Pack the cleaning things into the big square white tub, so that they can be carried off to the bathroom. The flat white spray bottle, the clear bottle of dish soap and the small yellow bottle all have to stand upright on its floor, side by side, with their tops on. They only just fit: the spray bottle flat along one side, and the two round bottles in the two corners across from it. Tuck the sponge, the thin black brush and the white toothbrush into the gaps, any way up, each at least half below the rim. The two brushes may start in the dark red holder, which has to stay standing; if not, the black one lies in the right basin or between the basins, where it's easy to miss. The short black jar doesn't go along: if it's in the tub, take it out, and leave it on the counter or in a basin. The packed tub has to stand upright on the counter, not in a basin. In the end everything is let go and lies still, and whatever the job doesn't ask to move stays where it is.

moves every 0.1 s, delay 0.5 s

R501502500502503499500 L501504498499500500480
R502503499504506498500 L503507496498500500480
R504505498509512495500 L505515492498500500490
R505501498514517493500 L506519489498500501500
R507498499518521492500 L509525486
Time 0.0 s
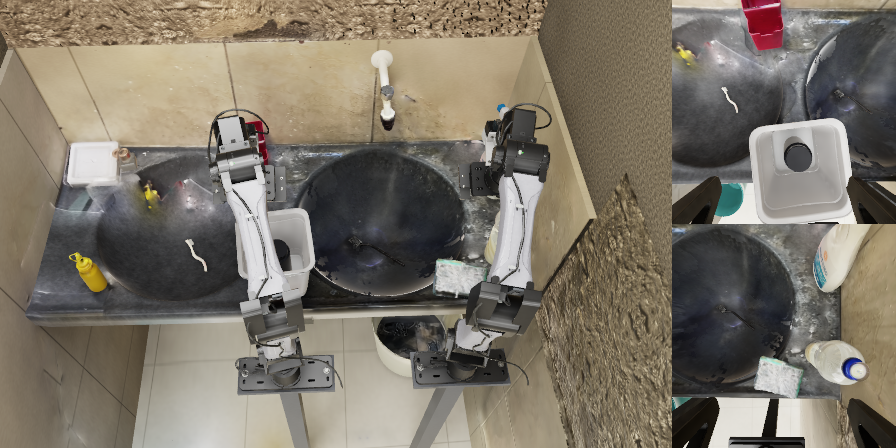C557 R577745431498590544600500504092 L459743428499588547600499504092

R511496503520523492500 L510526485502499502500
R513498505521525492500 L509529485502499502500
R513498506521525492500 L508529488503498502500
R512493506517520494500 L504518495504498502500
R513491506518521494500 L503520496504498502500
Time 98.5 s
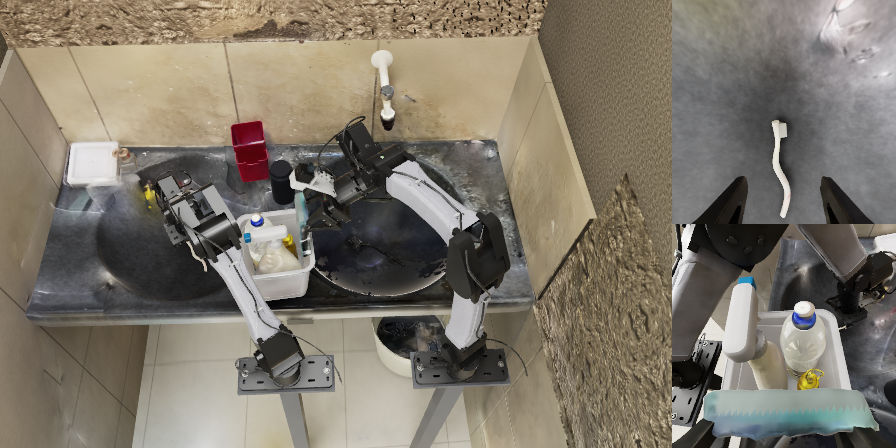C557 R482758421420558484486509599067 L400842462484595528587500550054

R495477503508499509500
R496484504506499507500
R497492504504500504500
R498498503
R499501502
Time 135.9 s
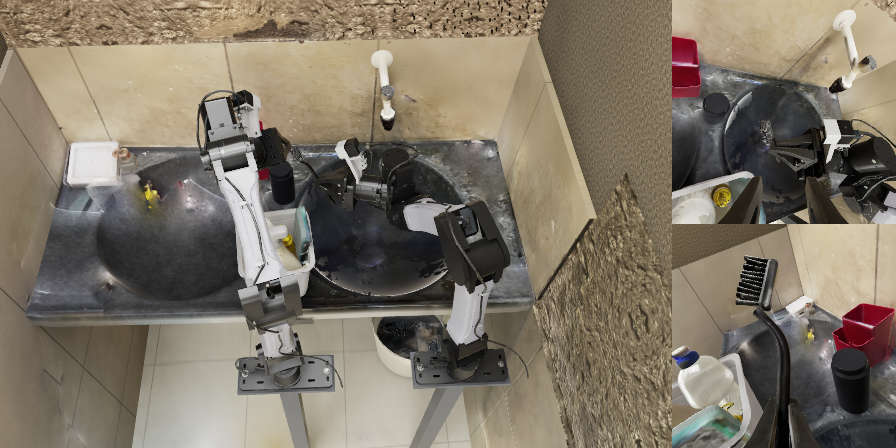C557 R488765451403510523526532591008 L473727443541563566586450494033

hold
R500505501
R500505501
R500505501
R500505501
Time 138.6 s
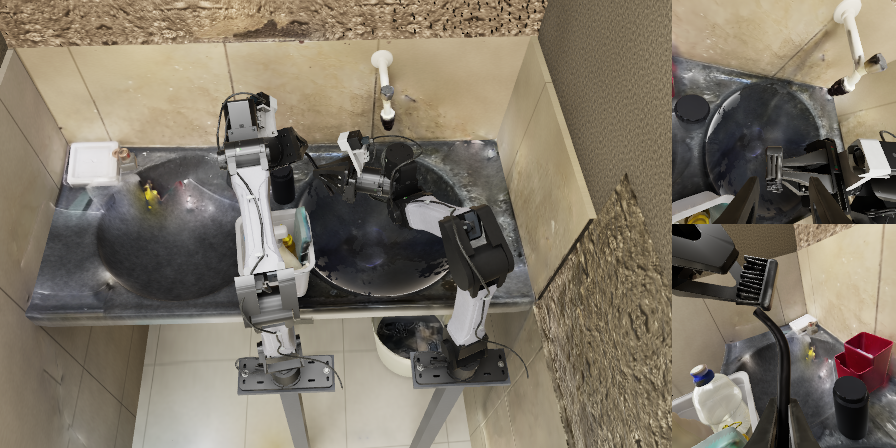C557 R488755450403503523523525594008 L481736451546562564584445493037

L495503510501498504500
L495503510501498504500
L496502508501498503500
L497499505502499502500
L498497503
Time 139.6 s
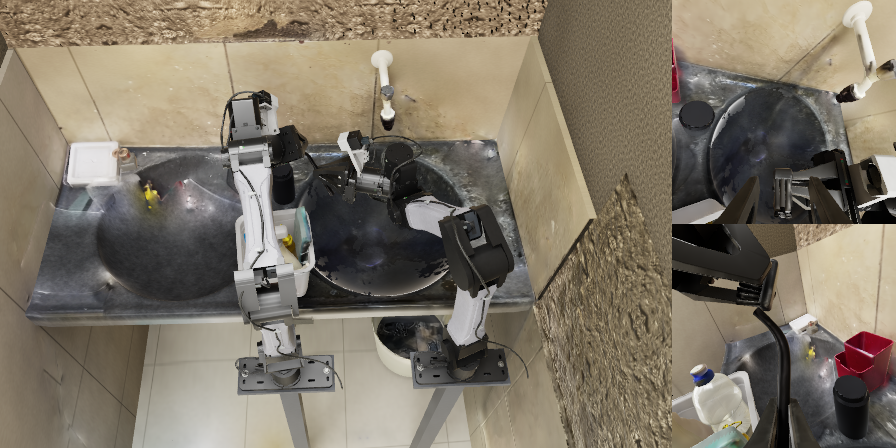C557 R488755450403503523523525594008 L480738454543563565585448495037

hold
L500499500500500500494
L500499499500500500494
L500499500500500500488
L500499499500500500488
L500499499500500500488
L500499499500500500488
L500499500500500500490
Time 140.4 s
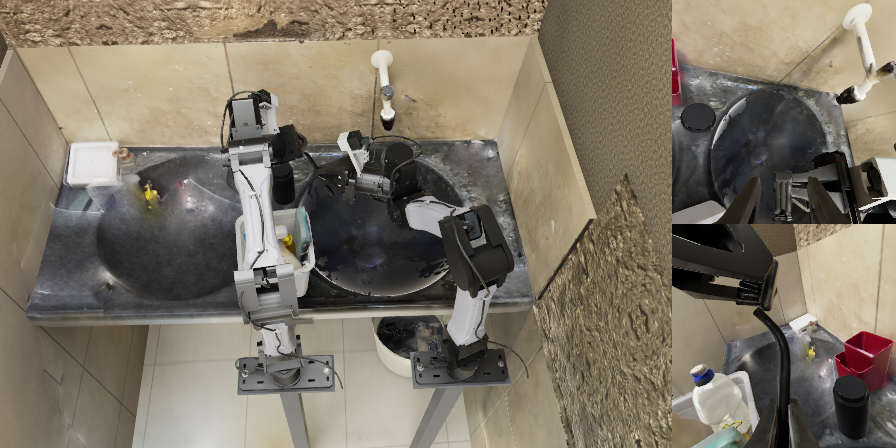C557 R488755450403503523523525594008 L480737454542563566585448495032

L501498499500500500492
L502498499500501499493
L502498499500501499493
L502498499500501499495
L502498499500500499504
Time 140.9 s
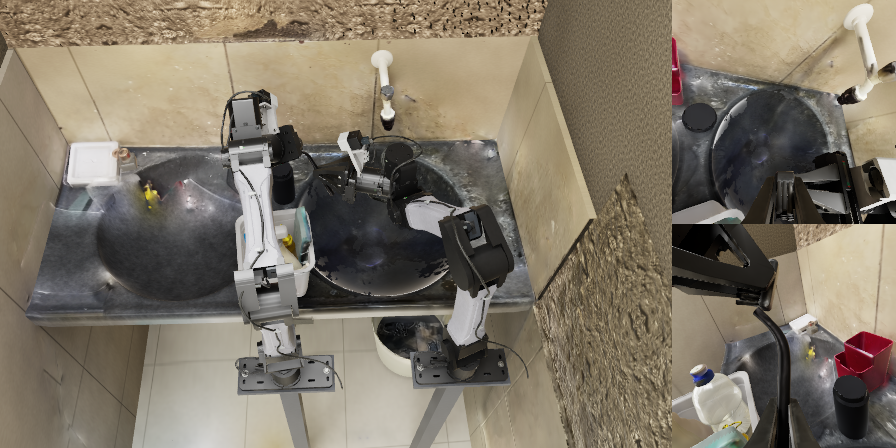C557 R488755450403503523523525594008 L480738455542563566586448495013

L502498499
L501498499
L501498499
L501498499
L501498499
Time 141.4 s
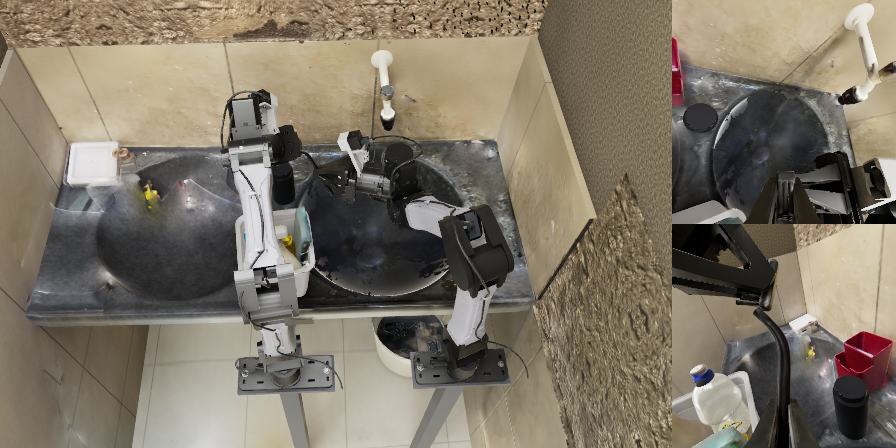C557 R488755450403503523523525594008 L480738455541563566586449495011

L501498499
L501498499
L501498500
L501499500
L501499500
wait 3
R500500500499500500526
R500500500499500500526
R500500500500500500516
R501497500 L498504500
R501497500 L498504500
R501497500 L498504500
R501497500 L498504500
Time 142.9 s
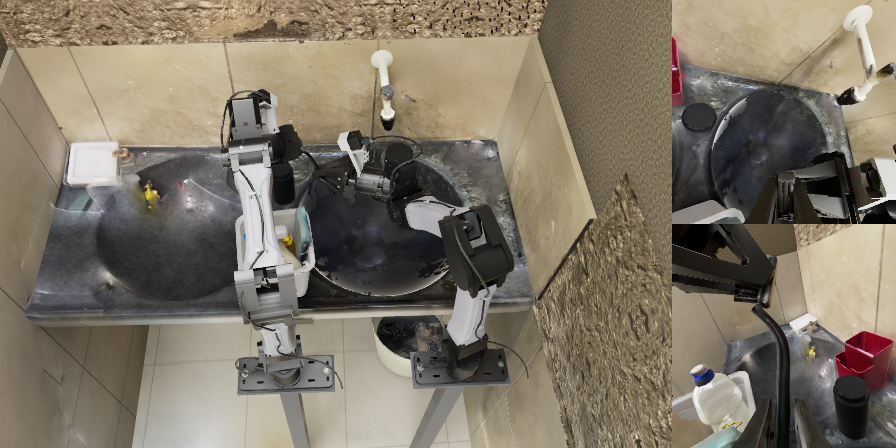C557 R488756450403503523523525594025 L480737454542562566585448495011

R500497500 L498504500
R500497500 L498504500
R500497500 L498504500
R500497500 L498504500
R500497500 L498504500
R500497500 L498504500
R500497500 L498504500
R500497500 L498503500
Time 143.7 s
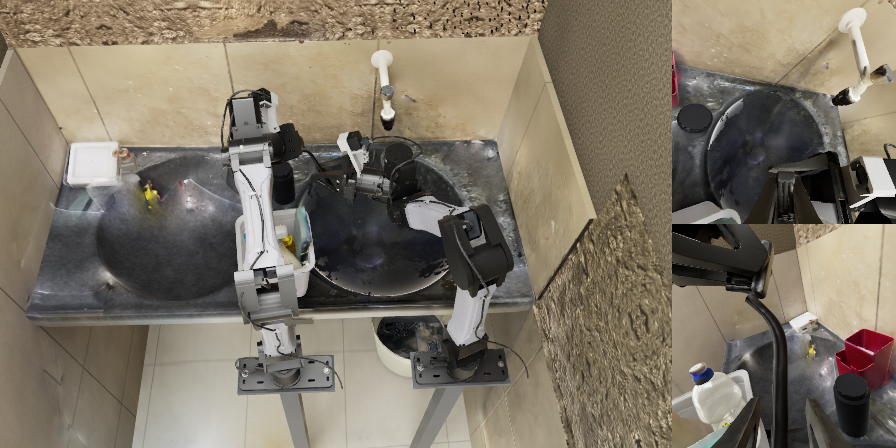C557 R488756450403503523523526594033 L481736454543562566585447494011

R500497500 L498502500
R500497500
R500497500
R500498500
R500498500
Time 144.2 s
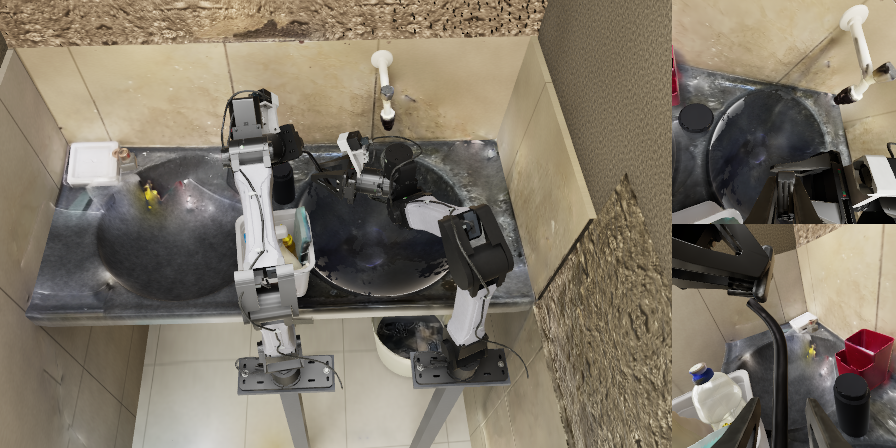C557 R488756450403503523523526594033 L480737454543562566585448495011

R500497500
R505498499 L502497494503499503500
R511498498 L504496488505498507500
R521498495 L507488477508497512500
R531498492 L510477470512496515500
R539495489 L507469466513495516500
R544498493 L502466464512493516500
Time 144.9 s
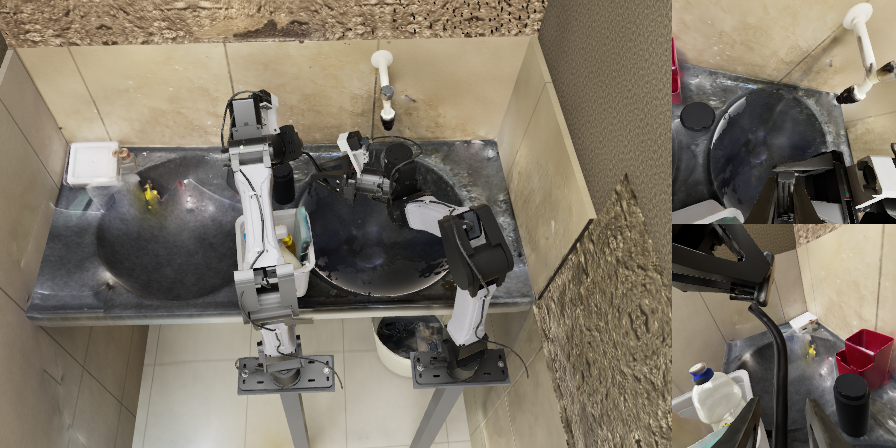C557 R488756450403503523523526594033 L480738454542563565585448495011

R543506500498504499500 L494470466509491515500
R544514504495505498500 L488474463506489516500
R543515503495505498500 L488476458504490516500
R538510494496501498500 L494473456505492516500
R534502485 L494476455505494516500
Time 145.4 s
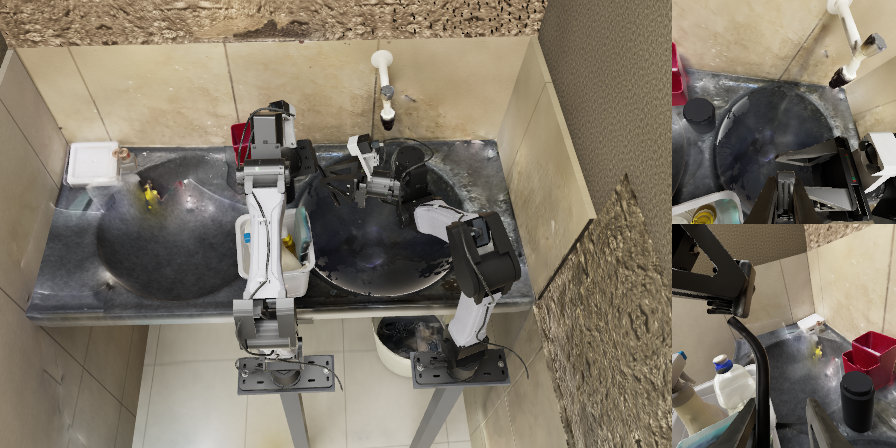C557 R496752444401500517516522596034 L488733443535561571592462488012

R534500482499496499500 L490481453505494517500
R524503484499496499500 L487487466503494513500
R523506484498496500500 L484496466503495513500
R522507484497496500500 L484503467503495514500
R520506486497496500500 L488505472503497512500
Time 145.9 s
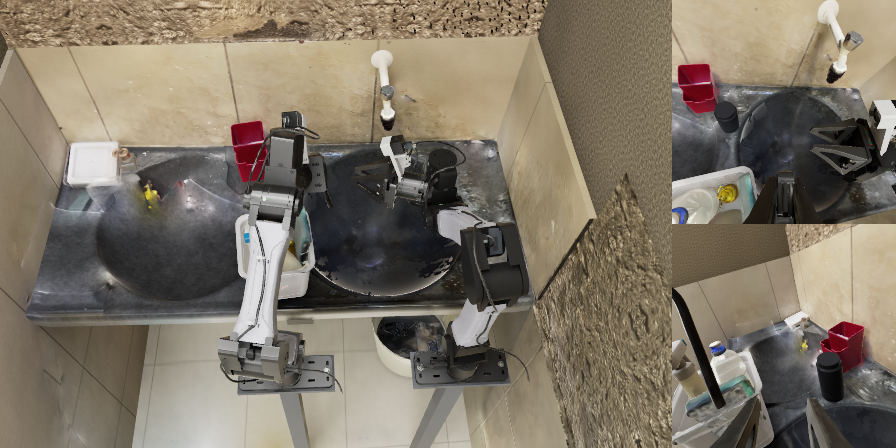C557 R512754447403502526526525593034 L489724428519559578598481490012

R516503487498496500500 L486514478502496511500
R512503487498496500500 L484519486501494509500
R511504488497497500500 L487522489500495508500
R510504489497497500500 L490518491500496507500
R507504490497497500500 L490509495501495504500
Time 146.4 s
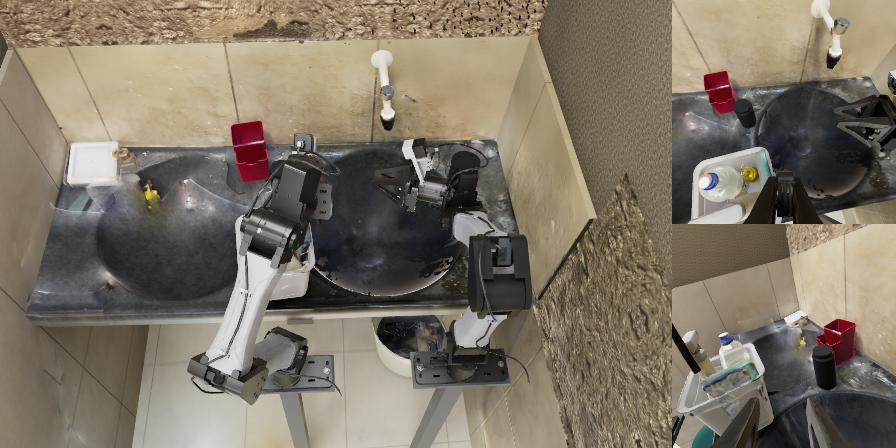C557 R523754445404502526526524594034 L490722414514556582599498485012

R505504491497497500500 L491507497501495502500
R503503492498498500500 L491507499501495501500
R503502493 L493509499501496500500
R503502494 L495507500501496499500
R503502494 L496504501502496498500
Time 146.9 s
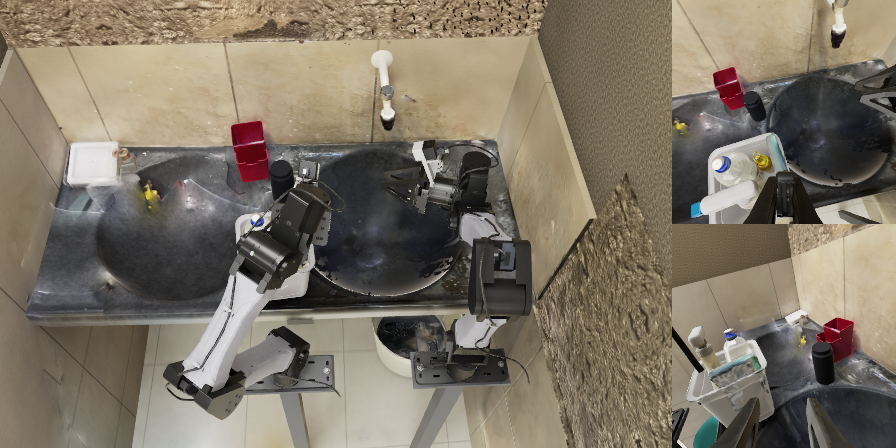C557 R526754443403502525525523594034 L487728409509556582599507485011

R502502494 L497503502503496498500
R501502495 L497500503503496498500
R500503497 L498497503504496497500
R500502499 L498494504504496497500
L498494503504497497500
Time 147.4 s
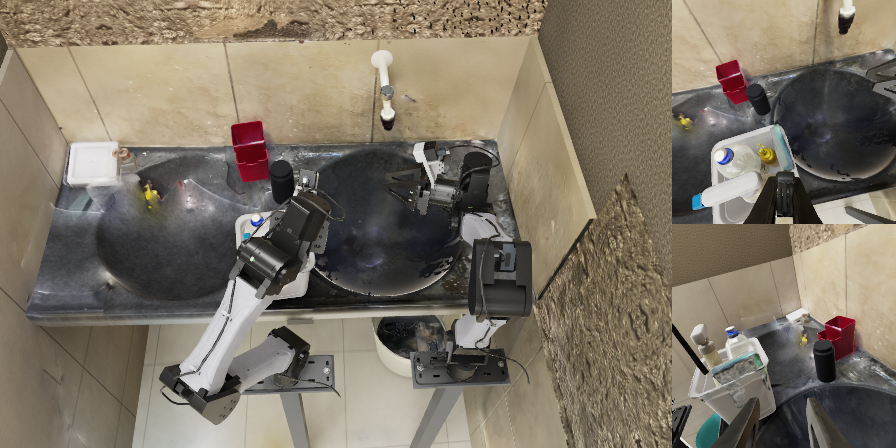C557 R526754442403502524524524594034 L485733408506558581598510486011

L498493503504497497500
L498493503503497497500
L498495503503497498500
L498496502502497499500
L499497501
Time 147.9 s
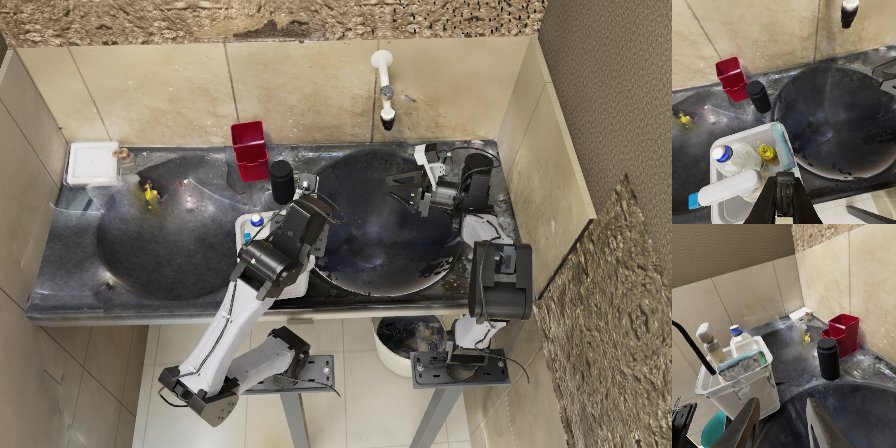C557 R527755441403502523523525594034 L485735408505558581599510486011

hold
hold
hold
hold
L502500500497502500500
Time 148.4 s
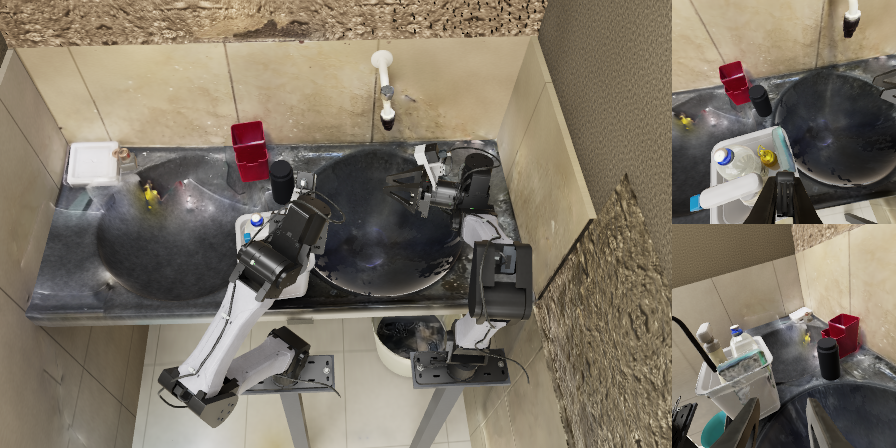C557 R527755441403502523523525594034 L485734408504555583599509490011

L502500500495503499500
L503501500492505499500
L506502499489507499500
L509512498490508500500
L510523496491509501500
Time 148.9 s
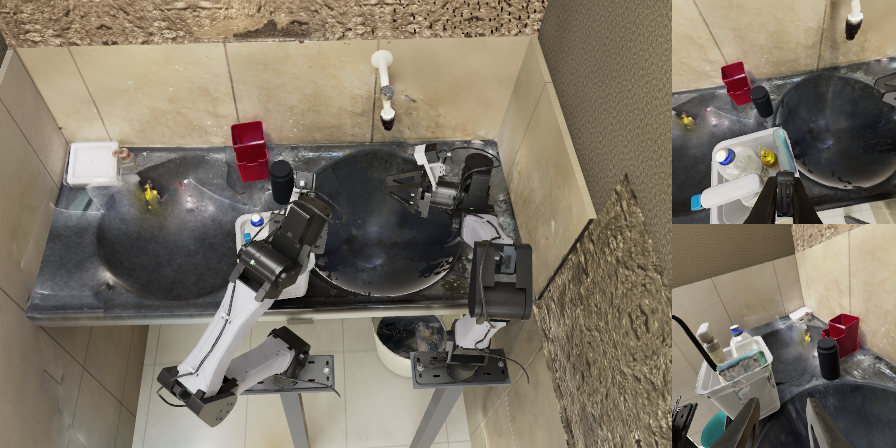C557 R527755441403502523523525594034 L484733408504555584599509490011

L508538495493508501500
L506548496494506501500
L506535498497505499500
L506530500500504498500
L507531502502504498500
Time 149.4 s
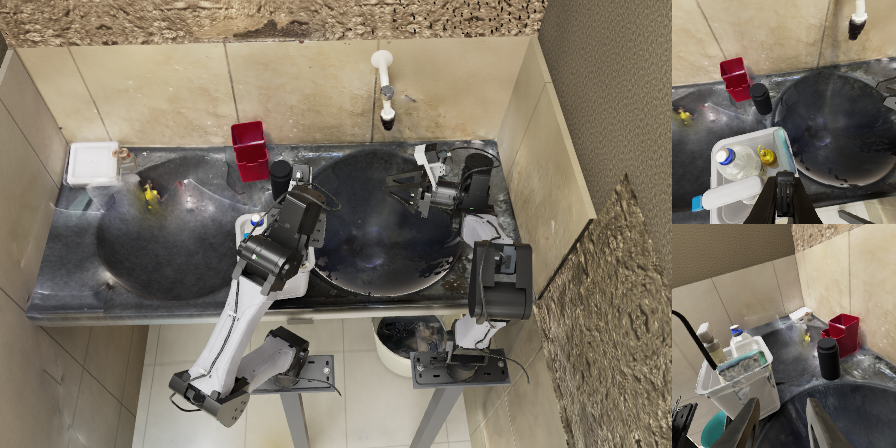C557 R527755441403502523523525594034 L484734410505559581599506490011

L506532501501504498500
L505531501501504498500
L505527502502503498500
L505528500501504498500
L504519500500504499500
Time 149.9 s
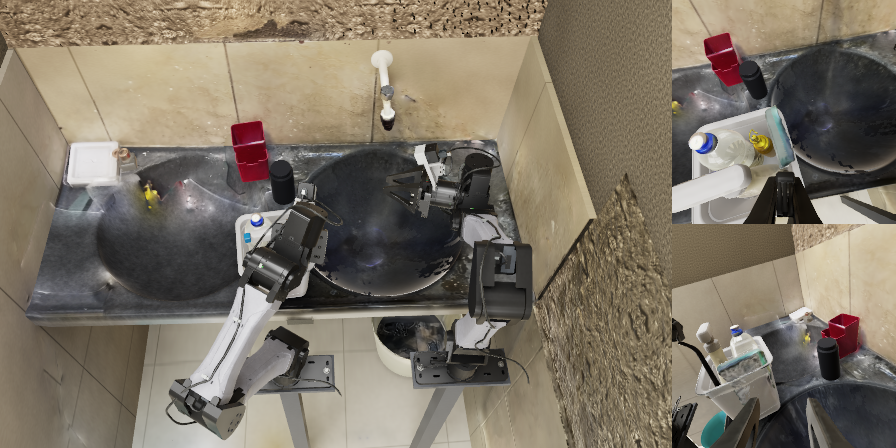C557 R527755441403502523523525594034 L484751409505563577599507488011

L502517499500503499500
L502517499500503500500
L501518498499503500500
L502515499499503500500
L502510500500503500500
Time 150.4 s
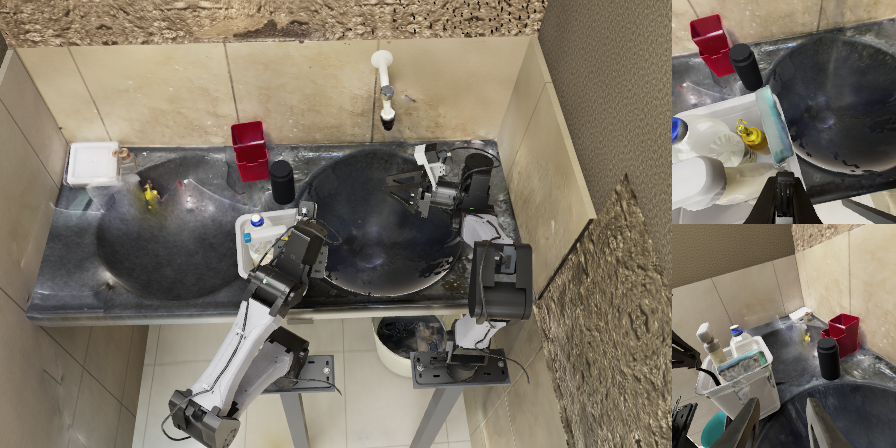C557 R527755441403502523523525594034 L485762409506563578599506487011

L502510499500503500500
L502510499500503500500
L502511499500503500500
L502512499499503500500
L502510499499503500500
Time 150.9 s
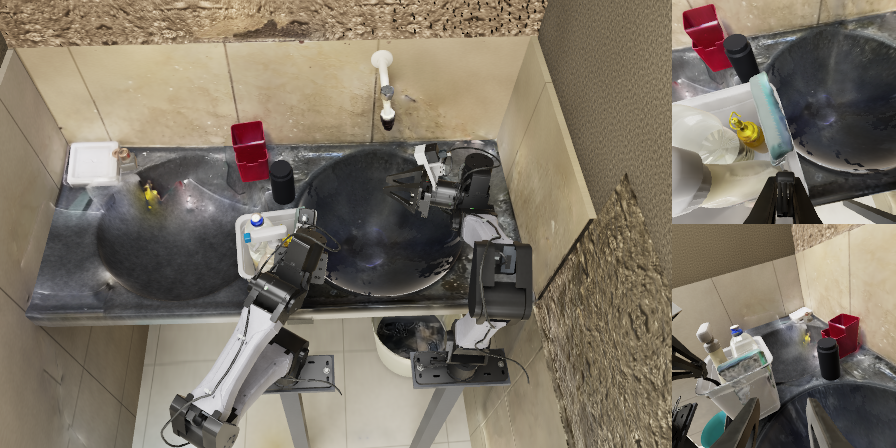C557 R527755441403502523523525594034 L484768408506563578599506487011

L502507499
L502506499
L502505499
L502505499
L502505499
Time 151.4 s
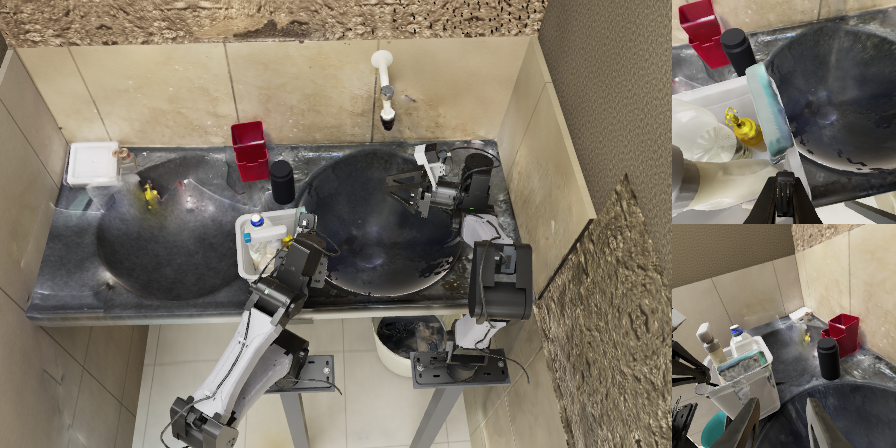C557 R527755441403502523523525594034 L484770408506562578599507487011

L502505499
L503504499
L503503498
L502501498
hold
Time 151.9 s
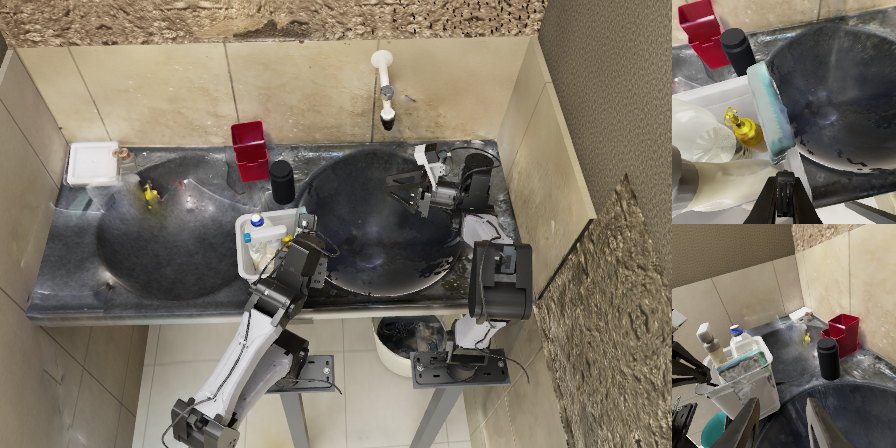C557 R527755441403502523523525594034 L484771408507562578599506486011

hold
L500500499500500499528
L500500499500500499528
L500500499500500500516
hold
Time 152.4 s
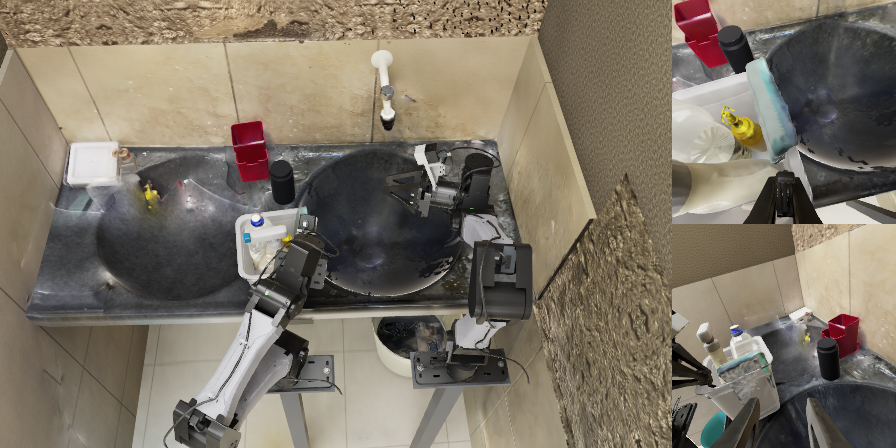C557 R527755441403502523523525594034 L484772408507563577599507485011

hold
hold
hold
hold
hold
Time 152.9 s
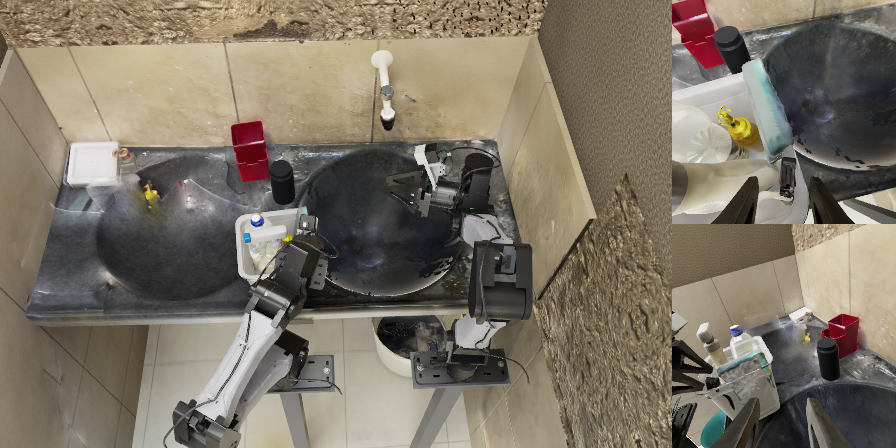C557 R527755441403502523523525594034 L485772408509563577599506484038

hold
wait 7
L499492498
L499483497
L499467494
L500452494
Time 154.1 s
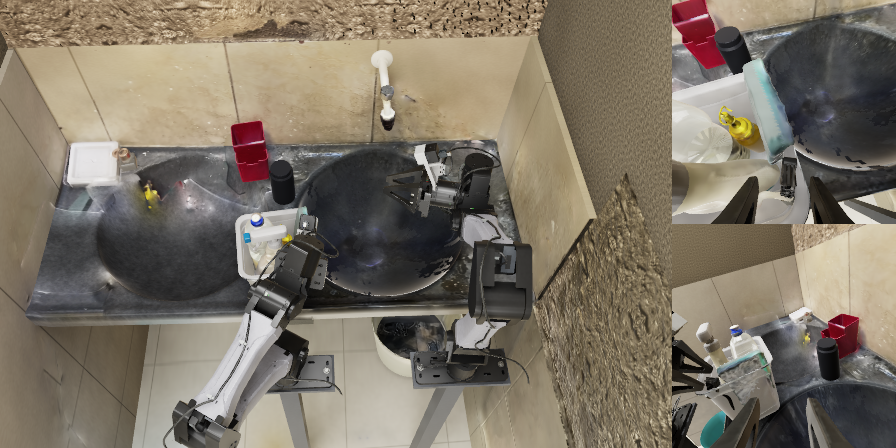C557 R527755441403502523523525594034 L485772408508563578599506484038

L500448493
L498452491
L496460491
L495465491498498500500
L495478494498497500500
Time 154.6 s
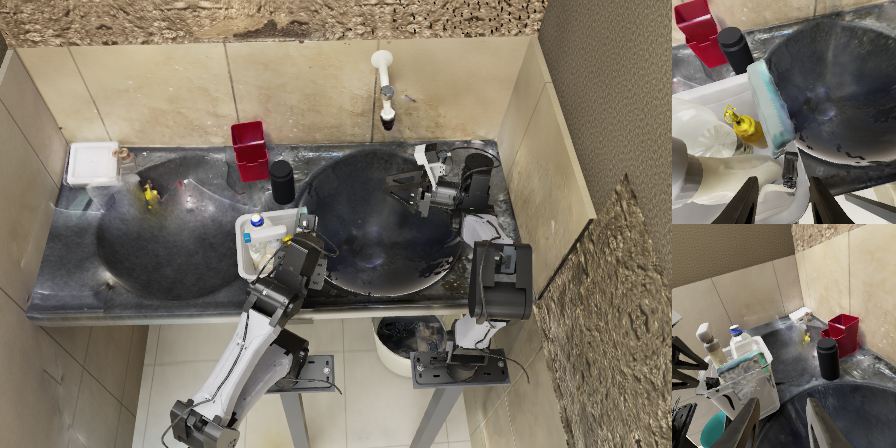C557 R527755441403502523523525594034 L484767407508563577598507483038

L496489496
L498496498
L499496499
L500494500
L500493501
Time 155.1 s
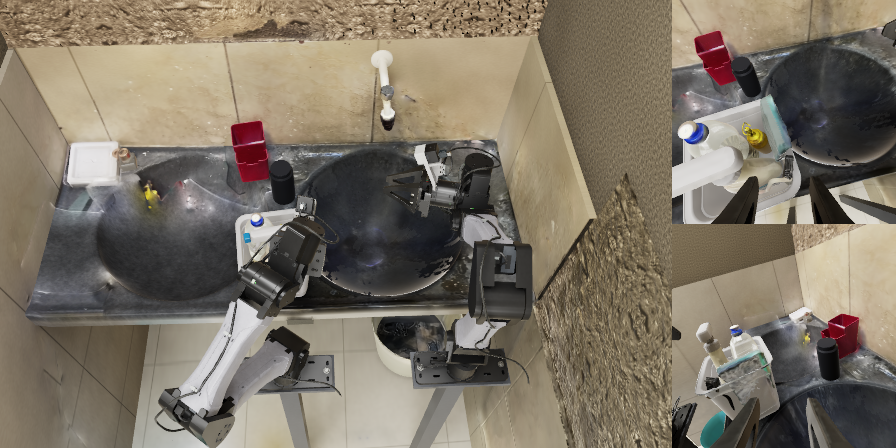C557 R527755441403502523523525594034 L485749404510562578598506483038

L500494501
L500496501
L500498501
hold
hold
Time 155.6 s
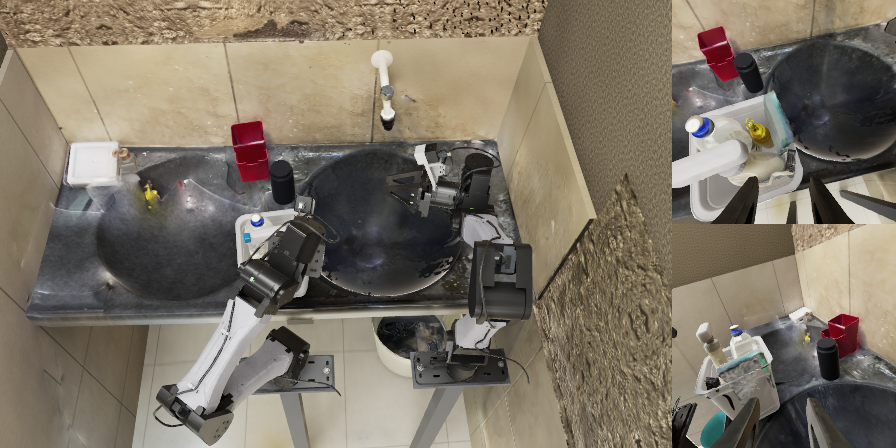C557 R527755441403502523523525594034 L484749403508563577599507484038

hold
hold
hold
hold
hold
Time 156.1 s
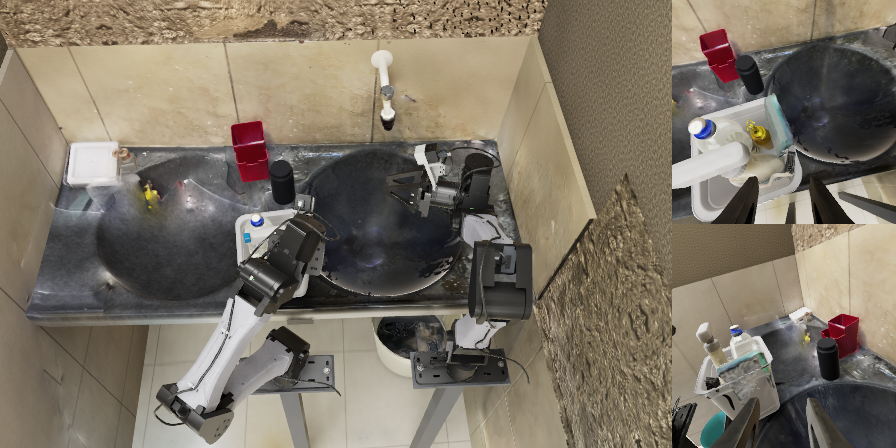C557 R527755441403502523523525594034 L484748403508563577599506485038

hold
hold
hold
hold
hold
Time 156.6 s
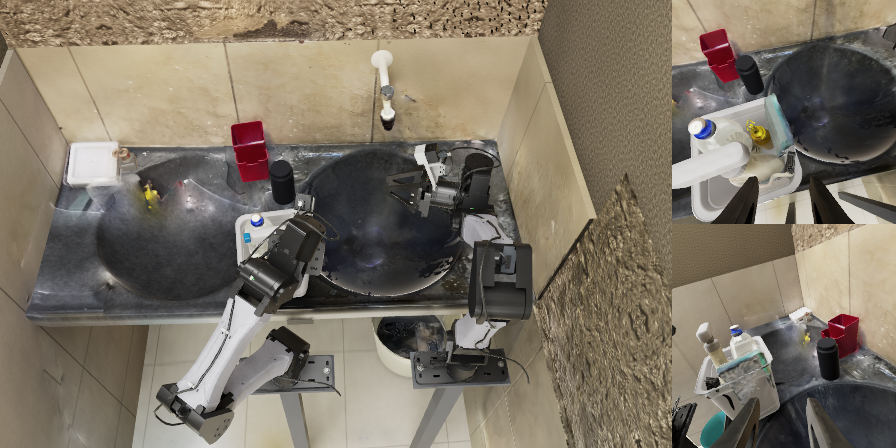C557 R527755441403502523523525594034 L484748403508563577599506485038

hold
hold
hold
hold
hold
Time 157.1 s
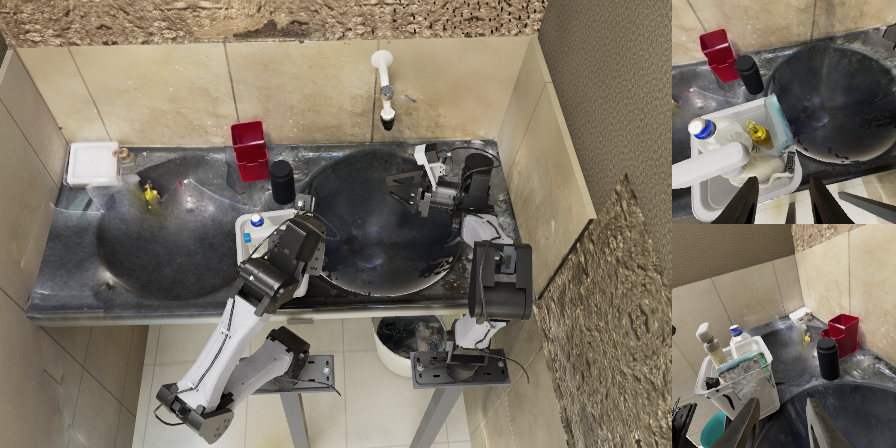C557 R527755441403502523523525594034 L484748403508563577599506485038

done
